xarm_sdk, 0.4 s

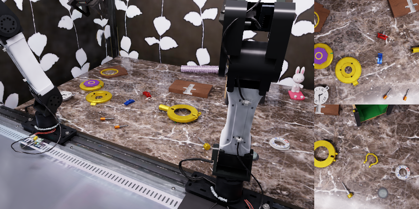R 233 -252 349, 51 10 -85, 18 -98 -1, 94. L 234 250 350, 51 -10 -86, -17 -99 2, 94. Camera -500 -400 527, 76 44 -48, 49 -87 -1
right.set_servo_cartesian([233.0, -252.3, 349.2, -179.1, -31.2, 9.8])
right.set_gripper_position(850)
left.set_servo_cartesian([234.1, 249.6, 350.1, 178.9, -31.1, -9.2])
left.set_gripper_position(850)

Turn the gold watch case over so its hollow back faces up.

right.set_servo_cartesian([252.9, -201.2, 339.3, -179.5, -31.4, 17.5])
left.set_servo_cartesian([252.1, 198.9, 341.4, 180.0, -31.4, -17.5])
